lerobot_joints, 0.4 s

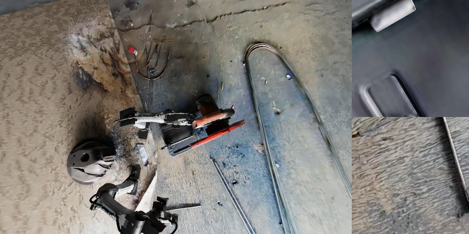R joints -12 77 99 -85 -7 -11, 274 -249 306, 47 2 -88, 1 -100 -2, 93. L joints 15 78 49 -42 4 12, 281 273 81, 33 2 -94, 4 -100 -1, 10. Camera 273 96 1194, -3 20 -98, 99 16 0
{"right_j1.pos": -11.8, "right_j2.pos": 77.0, "right_j3.pos": 98.7, "right_j4.pos": -84.7, "right_j5.pos": -6.6, "right_j6.pos": -10.6, "right_grip.pos": 100, "left_j1.pos": 14.9, "left_j2.pos": 78.0, "left_j3.pos": 49.1, "left_j4.pos": -41.9, "left_j5.pos": 3.7, "left_j6.pos": 11.8, "left_grip.pos": 10}

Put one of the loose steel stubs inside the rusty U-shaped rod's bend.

{"right_j1.pos": -11.8, "right_j2.pos": 77.0, "right_j3.pos": 98.7, "right_j4.pos": -84.7, "right_j5.pos": -6.6, "right_j6.pos": -10.6, "right_grip.pos": 100, "left_j1.pos": 16.5, "left_j2.pos": 73.2, "left_j3.pos": 54.6, "left_j4.pos": -53.5, "left_j5.pos": 4.8, "left_j6.pos": 12.6, "left_grip.pos": 0}
